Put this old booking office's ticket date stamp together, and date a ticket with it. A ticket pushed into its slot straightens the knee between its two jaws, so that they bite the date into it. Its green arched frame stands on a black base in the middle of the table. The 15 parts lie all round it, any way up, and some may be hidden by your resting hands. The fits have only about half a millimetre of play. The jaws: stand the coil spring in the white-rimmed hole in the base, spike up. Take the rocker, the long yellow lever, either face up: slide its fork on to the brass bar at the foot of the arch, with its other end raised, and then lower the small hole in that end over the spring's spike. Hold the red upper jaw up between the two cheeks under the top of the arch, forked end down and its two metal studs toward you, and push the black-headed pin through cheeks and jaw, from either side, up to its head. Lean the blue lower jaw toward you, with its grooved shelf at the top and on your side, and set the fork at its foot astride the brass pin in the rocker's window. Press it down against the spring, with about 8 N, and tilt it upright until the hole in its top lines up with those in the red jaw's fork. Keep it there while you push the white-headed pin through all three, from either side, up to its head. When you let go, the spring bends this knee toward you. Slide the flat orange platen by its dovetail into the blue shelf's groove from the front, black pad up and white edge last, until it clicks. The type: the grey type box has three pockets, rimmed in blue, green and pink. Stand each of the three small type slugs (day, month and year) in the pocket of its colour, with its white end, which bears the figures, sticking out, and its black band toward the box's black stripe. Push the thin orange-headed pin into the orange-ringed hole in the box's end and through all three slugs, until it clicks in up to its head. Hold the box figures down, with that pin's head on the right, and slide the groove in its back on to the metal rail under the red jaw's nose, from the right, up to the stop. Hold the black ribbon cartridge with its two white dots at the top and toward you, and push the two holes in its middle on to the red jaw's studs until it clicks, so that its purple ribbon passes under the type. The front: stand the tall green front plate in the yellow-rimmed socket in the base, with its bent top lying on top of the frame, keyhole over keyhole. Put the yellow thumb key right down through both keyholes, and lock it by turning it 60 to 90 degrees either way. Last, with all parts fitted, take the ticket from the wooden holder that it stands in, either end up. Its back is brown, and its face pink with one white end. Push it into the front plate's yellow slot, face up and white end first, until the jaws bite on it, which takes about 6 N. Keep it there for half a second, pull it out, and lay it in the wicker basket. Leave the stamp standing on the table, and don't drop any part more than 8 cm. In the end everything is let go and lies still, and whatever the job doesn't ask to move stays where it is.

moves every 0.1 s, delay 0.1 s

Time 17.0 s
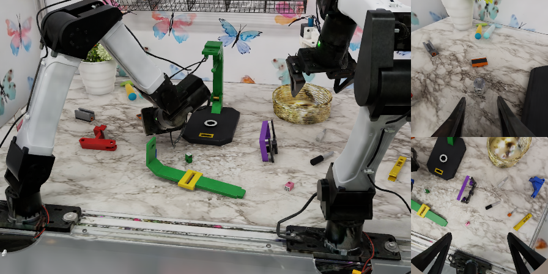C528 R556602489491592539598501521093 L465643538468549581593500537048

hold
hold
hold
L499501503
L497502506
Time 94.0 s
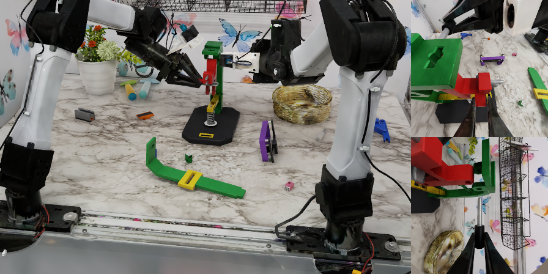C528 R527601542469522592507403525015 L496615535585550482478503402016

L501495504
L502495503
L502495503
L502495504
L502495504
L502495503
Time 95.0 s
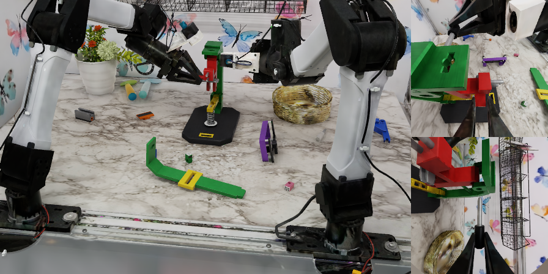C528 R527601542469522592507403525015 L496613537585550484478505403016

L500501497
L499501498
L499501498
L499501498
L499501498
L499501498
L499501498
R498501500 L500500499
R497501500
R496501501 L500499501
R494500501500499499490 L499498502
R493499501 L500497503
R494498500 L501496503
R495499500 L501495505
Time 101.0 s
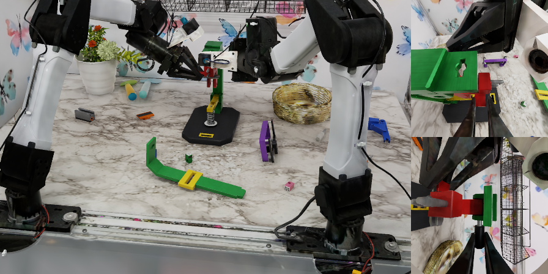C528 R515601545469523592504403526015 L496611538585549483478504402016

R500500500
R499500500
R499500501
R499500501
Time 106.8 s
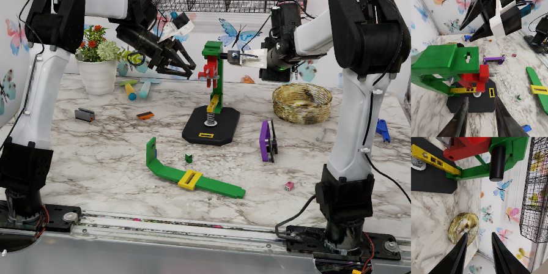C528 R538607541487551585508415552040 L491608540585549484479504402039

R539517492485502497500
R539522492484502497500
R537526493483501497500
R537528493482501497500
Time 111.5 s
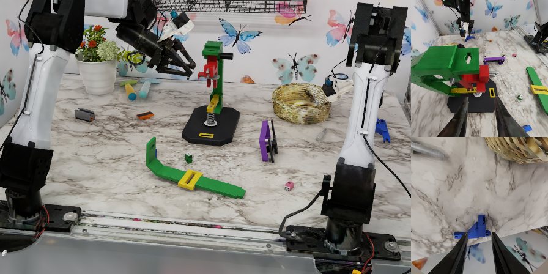C528 R607642541518598513529482594040 L491608540585549484479505402039

R504510505
R503509504
R503509504
R503509503
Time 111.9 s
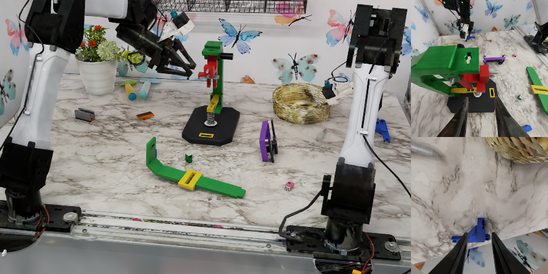C528 R607644541518597514529481594040 L491608540585549484479505402039

R503507503
R503505502
R503504502
R503503501
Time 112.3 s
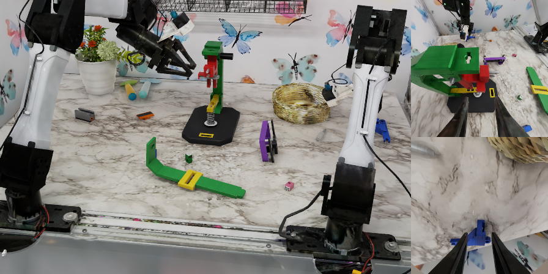C528 R607645542518597514529481594040 L491608540585549484479504402039

R502503501
R502503501
R501502501
R501501501
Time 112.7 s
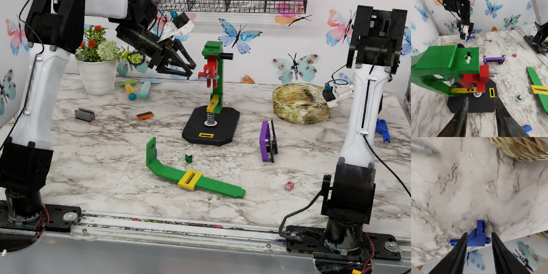C528 R607645542518597514529481594040 L491608540585549484479504402039

hold
hold
hold
hold
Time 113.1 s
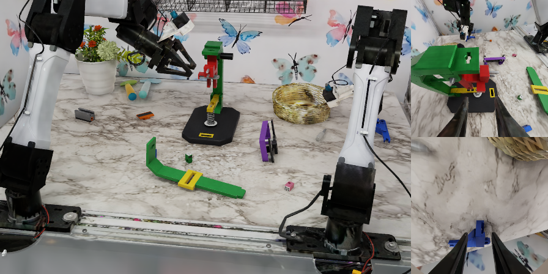C528 R607646542518597515529480594040 L491608540585549484479504402039

R500500500499500500468
R500500500500500500468
R500500500500500500483
R500499501500500499494
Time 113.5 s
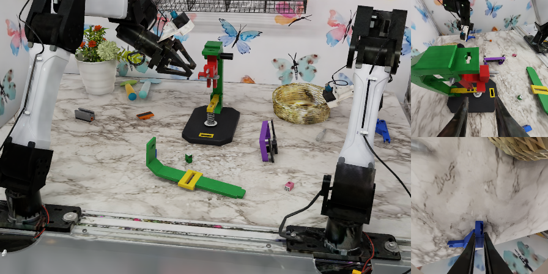C528 R608646542518597515529480594014 L491608540585549484479504402039

R500499500500500500494
R500499500500500500494
R501495501
R501492502
R500483502
R500474502
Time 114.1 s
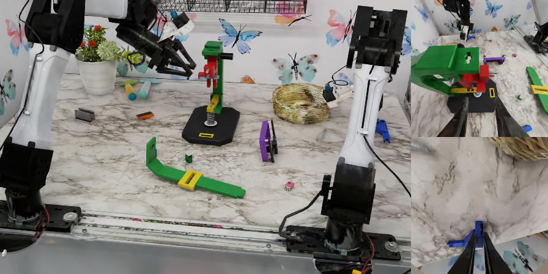C528 R608646542518597515529481594014 L491608540585549484479504402039

R499471501
R499473500
R498482497
R499487497
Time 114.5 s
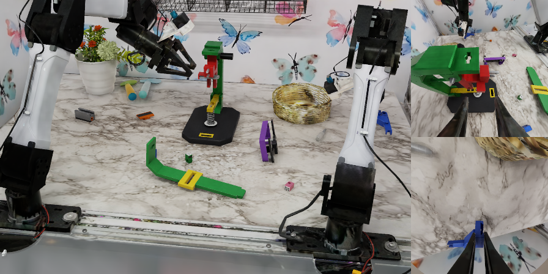C528 R608640543518597515529480594014 L491608540585549484479504402039

R499491498
R500491499
R500491501
R500490501
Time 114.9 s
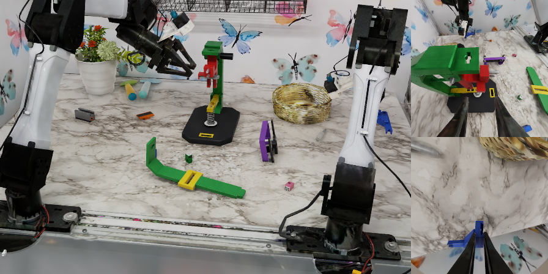C528 R608639542518597514529481594014 L491608540585549484479504402039

R500491501
R501493501
R501495500
R501495501
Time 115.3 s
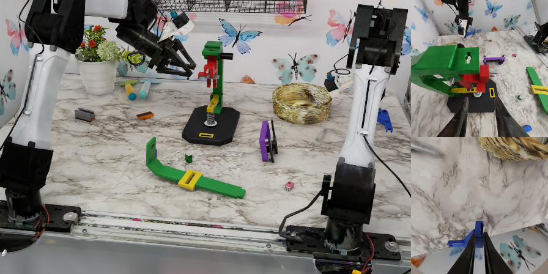C528 R608638542518597514529481594014 L491608540585549484479504402039

R500496501
R500496500
R500496500
R501497500
R500497500
R500497500
R500497501
R501497500
R501497500
R500497500
hold
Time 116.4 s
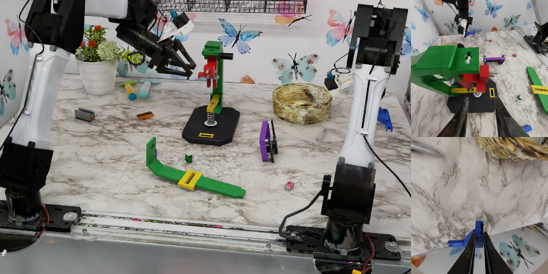C528 R608637543518597515529481594014 L491608540585549484479504402039

hold
R501502500
R500503500
R500503500
R496500498503498501490 L492501492
R492497496507497502490 L485502484
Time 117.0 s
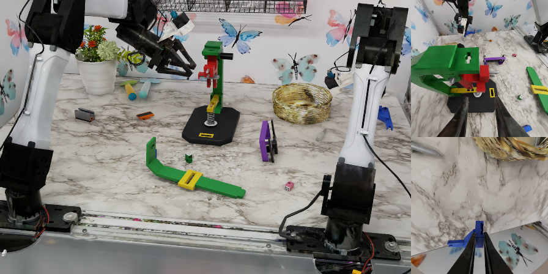C528 R608637542518597515529480594014 L491608540585549484479505402039

R485492493512495504490 L483503469498502498506
R482484497517494506490 L483496459499504495506
R483482504519493506490 L488487462502505492500
R482483506520492506490 L499484460501506489509
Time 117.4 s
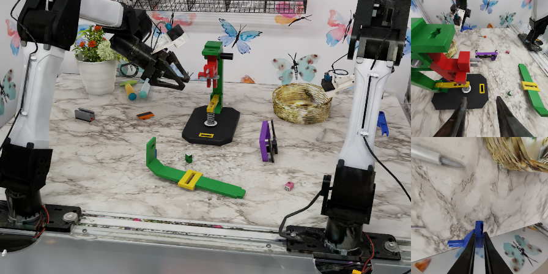C528 R603636536514597522528475593014 L486614531584550480477498403045

R479487504520491506490 L508486459500507487509
R477489501518490506490 L512488457498508487500
R474486501520489507490 L522485457498509487508
R472482502522488507490 L529480459498508486508
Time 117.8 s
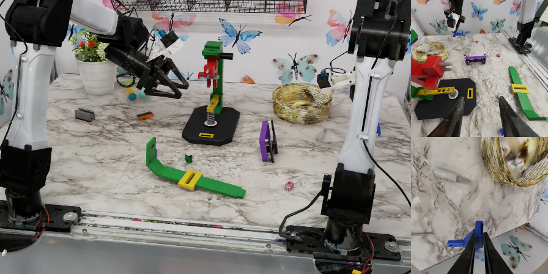C528 R596632533507593537525463589014 L487614520586543474472498404055

R473484501520489507490 L528479465498507487500
R471482501520488507490 L531476470498505488500
R468482500521487507490 L534473475498504489500
R470485499519487506490 L531475479498503491500
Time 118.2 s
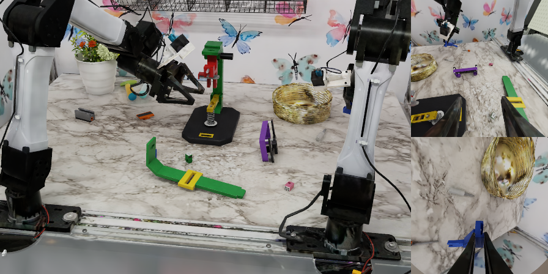C528 R588628529497586551521450584014 L496613510588535468466498406060

R466483497520486506490 L529474482499503493500
R464480496521485507490 L527474486500501494500
R468483497518487506490 L520477489500500495500
R465481496519485506490 L516480492501500496500
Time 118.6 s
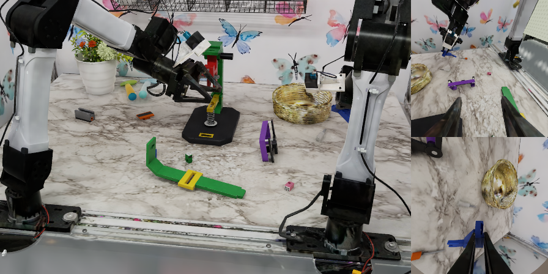C528 R580625523487577563518440578014 L506609505588531464463498407060

R461480496521484506490 L512482495502499497500
R464485495518485506490 L509484497502499498500
R461482493519484506490 L507486497503499498500
R460479493520484506490 L505486498503499498500
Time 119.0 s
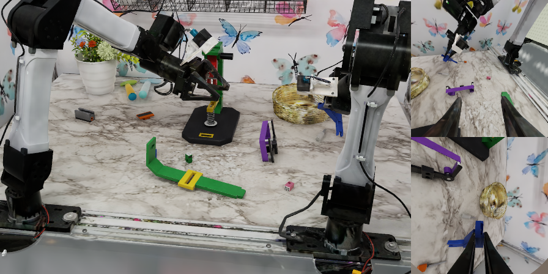C528 R570621518476566571514430570014 L509608504588529463463497407060

R464482493517485505490 L503487499503499498500
R462480492518484506490 L502487499503499498500
R461480491519483506490 L502487498504500498500
R465485491516485506490 L502487498504500497500
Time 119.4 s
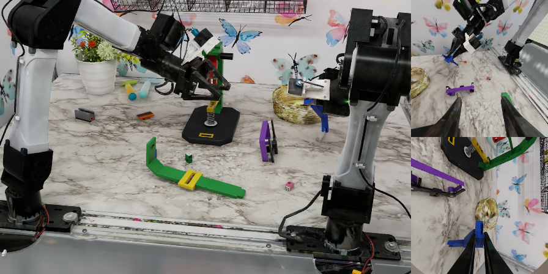C528 R561618514465554577509421560014 L509607504588530464463496407060

R462482489517484506490 L502487498504500497500
R461479489519483506490 L501489499503500498500
R467482490516485505490 L500494500
R465481489518484506490
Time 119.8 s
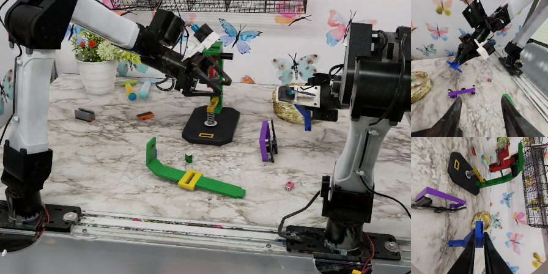C528 R551615509452542577506414550014 L510604503589529465463500407060

R463479488519482506490
R456481483521479506490 L500502499
R456478482522478506490
R458476484524478505490
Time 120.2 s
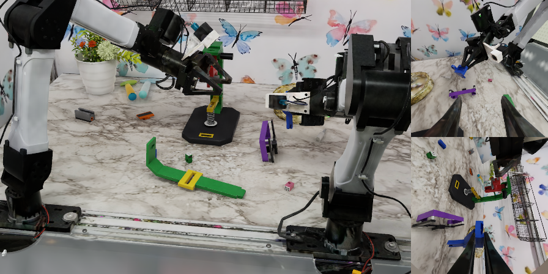C528 R540613504439528574504408538014 L510604503589529465464501407060

R463476486523479505490
R473479490519483504490
R477482491517485503490
R478484491517485502490
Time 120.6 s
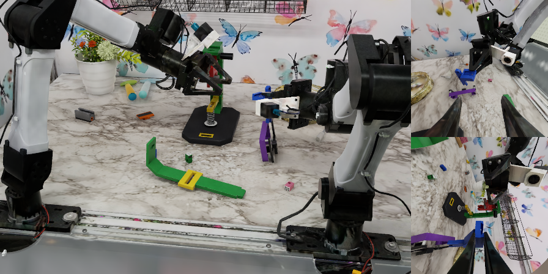C528 R530609500425514565502403523014 L510604503589529465463500407060

R478487491515485502490
R483490492512488502490
R486490492512490501490
R487491492511490501490
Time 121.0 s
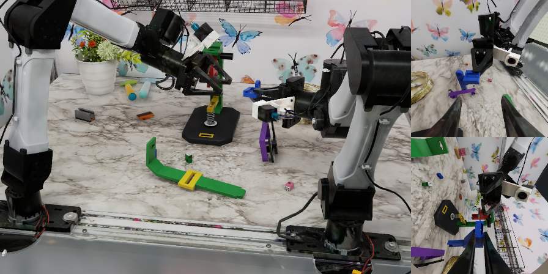C528 R525606499418505558502401512014 L510604503589529465463500407060

R486494493510490501490
R489496494508492501490
R489496495507493500490
R489495495506495500490
